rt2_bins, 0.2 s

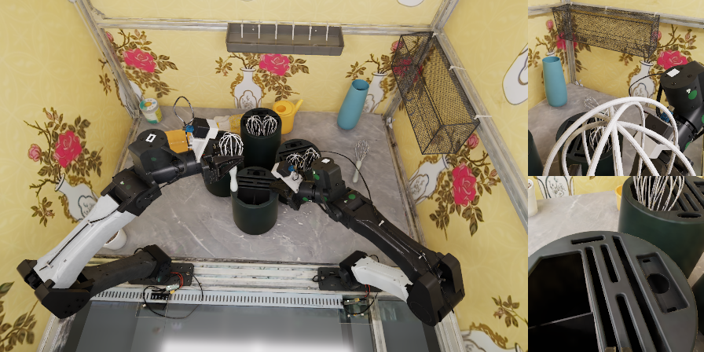R 214 -50 224, 33 85 -42, 94 -34 4, 2. L 201 51 411, 41 -90 -10, -91 -42 5, 44. Camera -199 -27 941, 53 1 -85, 3 -100 1

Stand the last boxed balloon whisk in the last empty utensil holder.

0 128 128 127 129 127 128 251 125 122 127 124 126 129 255
